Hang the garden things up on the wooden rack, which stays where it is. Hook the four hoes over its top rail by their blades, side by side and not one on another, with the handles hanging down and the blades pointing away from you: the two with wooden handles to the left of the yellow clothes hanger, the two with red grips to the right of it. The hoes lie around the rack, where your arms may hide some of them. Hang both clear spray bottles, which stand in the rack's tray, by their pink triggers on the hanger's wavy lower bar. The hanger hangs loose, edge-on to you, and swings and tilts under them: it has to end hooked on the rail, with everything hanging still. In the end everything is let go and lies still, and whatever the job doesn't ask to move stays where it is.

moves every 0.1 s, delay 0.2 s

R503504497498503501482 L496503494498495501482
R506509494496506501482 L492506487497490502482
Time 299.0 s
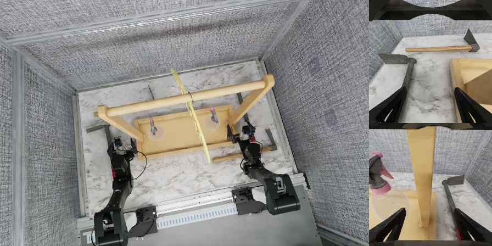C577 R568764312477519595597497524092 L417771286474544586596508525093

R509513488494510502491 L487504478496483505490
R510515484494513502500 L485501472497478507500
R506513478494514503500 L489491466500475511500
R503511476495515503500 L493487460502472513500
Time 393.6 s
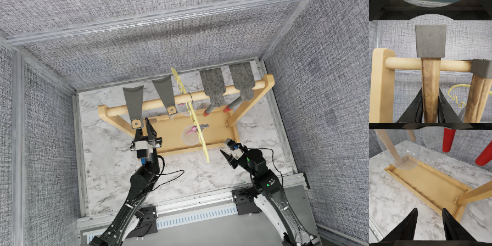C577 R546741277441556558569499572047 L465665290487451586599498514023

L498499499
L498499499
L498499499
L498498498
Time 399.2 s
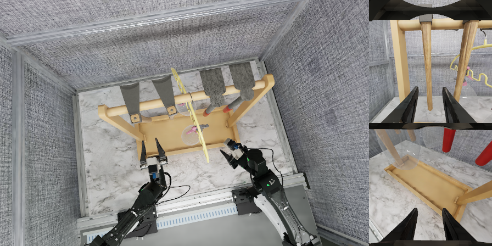C577 R546741277441556558569499572047 L467693277481464591598504522047

L494485487507500496500
L494485487507500496500
L494485487507501496500
L494487488506501496500
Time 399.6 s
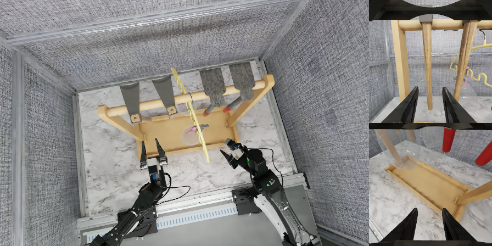C577 R546741277441556558569499572047 L467693276481464591597504522047

L495490492505500497500
L499495496503500499500
hold
L502502501
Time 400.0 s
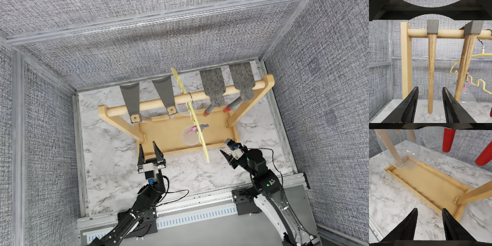C577 R546741277441556558569499572047 L465689273480459589598499522047

L502503502
L502503503
L502503503
L502503502
L502503502
L501502501
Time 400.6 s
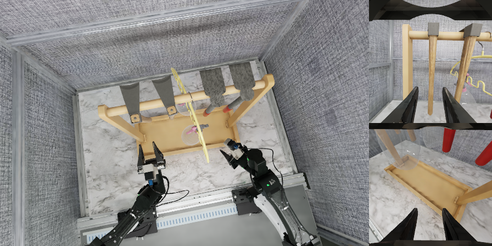C577 R546741277441556558569499572047 L465688272479458588598498522047

L501502501
hold
hold
hold
hold
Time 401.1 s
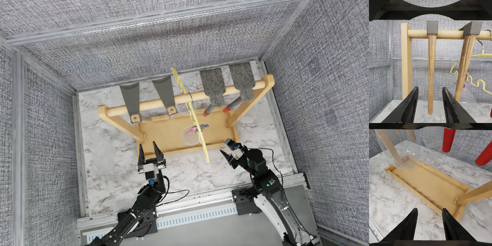C577 R546741277441556558569499572047 L466689273480459589598499522047

hold
hold
hold
hold
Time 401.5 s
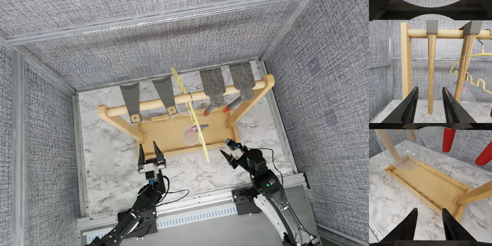C577 R546741277441556558569499572047 L466689273480459589598500522047

hold
hold
hold
hold
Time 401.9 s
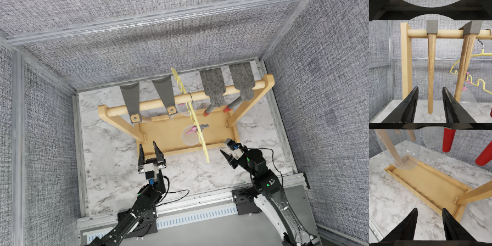C577 R546741277441556558569499572047 L466689273480459589598500522047

hold
hold
hold
hold
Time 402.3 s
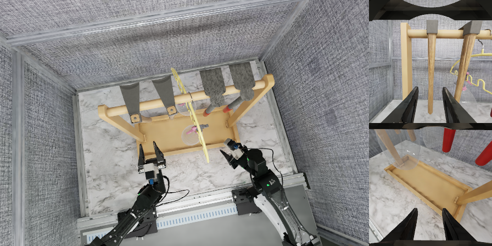C577 R546741277441556558569499572047 L466689273480459589598500522047

done
